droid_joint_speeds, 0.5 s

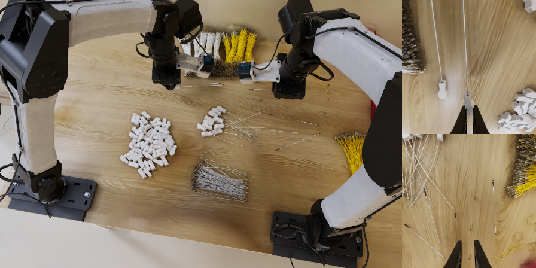R joints 20 98 72 -57 -1 -71, 311 -191 90, 11 6 -99, 99 2 11, 17. L joints -34 119 90 -63 3 45, 314 87 47, -5 -3 -100, -98 -19 6, 9. Camera -102 -63 704, 40 6 -91, 16 -99 0

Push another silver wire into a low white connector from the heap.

[-0.05, 0.02, -0.02, 0.00, 0.00, 0.03, 0.82, 0.00, 0.03, -0.07, 0.11, -0.01, 0.02, 1.00]
